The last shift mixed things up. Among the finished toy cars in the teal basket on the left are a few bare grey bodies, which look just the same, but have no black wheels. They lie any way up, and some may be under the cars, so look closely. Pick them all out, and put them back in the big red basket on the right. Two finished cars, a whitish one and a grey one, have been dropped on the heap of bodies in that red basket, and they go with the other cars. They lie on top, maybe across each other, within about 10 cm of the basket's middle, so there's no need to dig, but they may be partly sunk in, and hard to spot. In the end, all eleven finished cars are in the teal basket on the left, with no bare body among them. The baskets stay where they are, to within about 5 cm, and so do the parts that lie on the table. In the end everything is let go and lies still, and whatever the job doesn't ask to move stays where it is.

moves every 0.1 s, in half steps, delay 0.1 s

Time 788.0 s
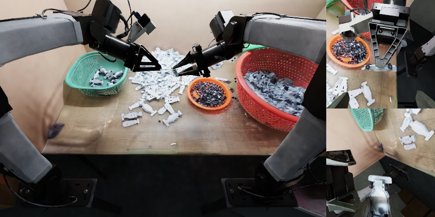C553 R509583351411544490544580460024 L497577352591541492512454412086

R488496479495492508500 L507500496
R490496483495494508500 L507500496
R490494483497494507500 L507500496
R490496483497494507500 L507500496
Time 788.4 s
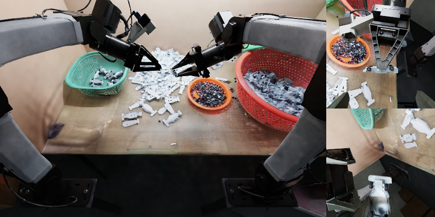C553 R509583350411543489544580460024 L497577352591541492512454412086

R491496485497494507500 L507500496
R491496485497494507500 L507498496
R491496485497494507500 L505496497
R491496485497494507500 L502494499
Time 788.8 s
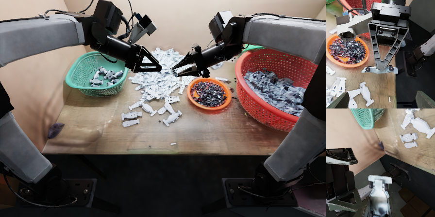C553 R509583350411543489544580460024 L498578351591540490511453412086

R491496485496494505500 L500494500
R492498486498494504500 L501496502
R496498489 L501494502
R498500492 L501494502
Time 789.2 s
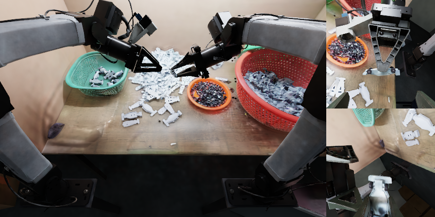C553 R508582349410542487543581460024 L498578351591540490511453413086

R499500494 L501494502
R497500495 L501494502
R501502502499502498500 L510500501
R505502509501504497500 L517506501
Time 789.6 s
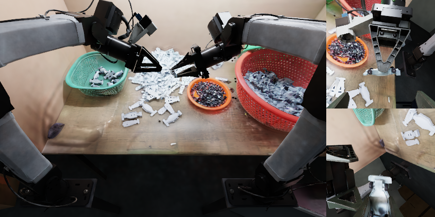C553 R508582349410542487543581461024 L498578351591540490511453413086

R505502509 L533516501
R504502507 L541528499
R504502507 L544540495495498503500
R504502507 L541548494490496506500
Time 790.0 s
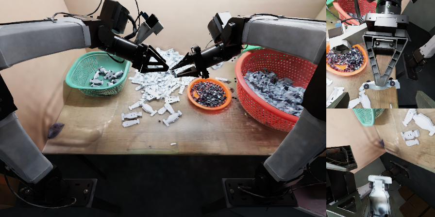C553 R508582349410542487543581461024 L506578350592537488506456410086

R504502507 L530544496491494508500
R504502507 L521538499491492508500
R503502505 L508528502493492509494
R502500503 L502526503495492508494
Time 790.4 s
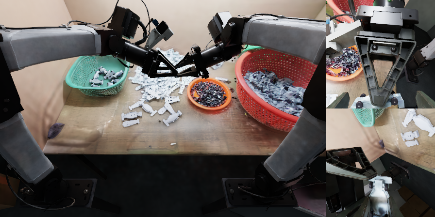C553 R508583350410542487544581461024 L511581349592537487506454411084

L499524505497494507488
L498522504497494507488
L497520502496494505488
L497516499495498503488
